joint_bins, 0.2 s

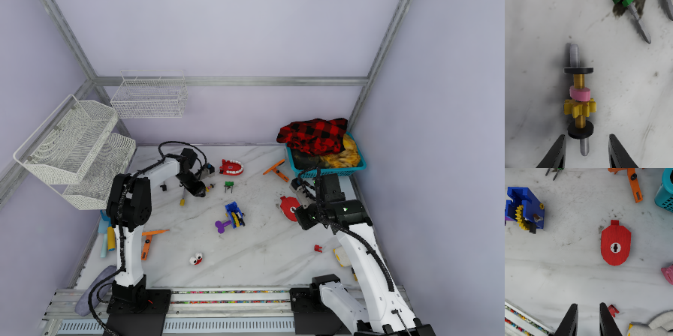R joints 9 57 61 -65 -11 -18, 225 -235 220, 44 26 -86, 50 -87 0, 20. L joints -14 127 97 -54 13 32, 425 158 29, 4 -25 -97, -73 -67 14, 38. Camera -105 -70 883, 62 -1 -79, -1 -100 1

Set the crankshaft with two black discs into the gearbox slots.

128 128 128 128 128 128 54 128 128 127 129 128 128 105
